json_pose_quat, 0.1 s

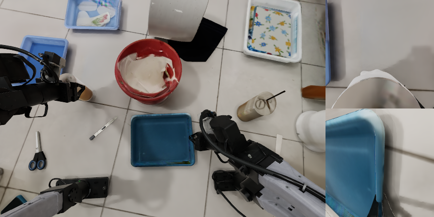R 175 -135 16, 14 49 -86, -1 -87 -50, 3. L 387 325 100, 49 -12 -86, -21 -98 2, 67. Camera 203 -1 557, 19 -3 -98, -4 -100 2
{"right": {"position": [0.175, -0.135, 0.016], "rotation": [0.255, -0.964, 0.023, -0.067], "gripper": 0.003}, "left": {"position": [0.387, 0.325, 0.100], "rotation": [0.037, 0.960, -0.097, 0.259], "gripper": 0.067}}

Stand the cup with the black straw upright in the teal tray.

{"right": {"position": [0.175, -0.135, 0.017], "gripper": 0.000}, "left": {"position": [0.395, 0.326, 0.119], "rotation": [0.031, 0.953, -0.099, 0.284], "gripper": 0.064}}
